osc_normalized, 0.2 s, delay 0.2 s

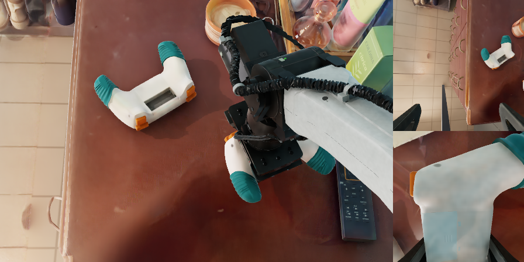R 285 -151 66, 15 -10 -98, -93 -36 -10, 65. L 287 244 271, 47 -17 -87, 4 -98 21, 94. Camera 3 0 703, 44 -8 -89, -4 -100 7

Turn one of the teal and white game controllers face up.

[0.029, 0.051, 0.062, 0.163, -0.110, 0.071, -0.01, 0.055, -0.122, -0.059, -0.219, 0.005, 0.001, -1.00]
